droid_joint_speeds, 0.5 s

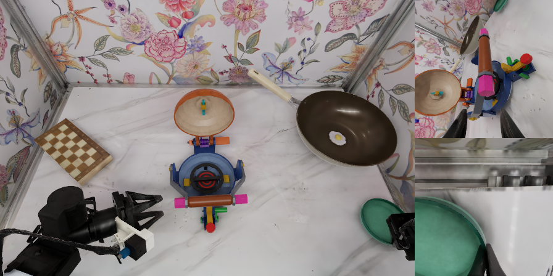R joints -47 82 42 -43 7 43, 153 -494 27, 0 -18 -98, -100 -1 0, 4. L joints -16 47 12 12 46 76, 206 116 142, 41 -87 -27, -57 -1 -82, 39. Camera 8 8 696, 58 -1 -81, 0 -100 1

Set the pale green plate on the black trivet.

[0.12, -0.31, 0.23, -0.47, -0.04, -0.29, 1.00, 0.00, 0.00, 0.00, 0.00, 0.00, 0.00, 0.58]
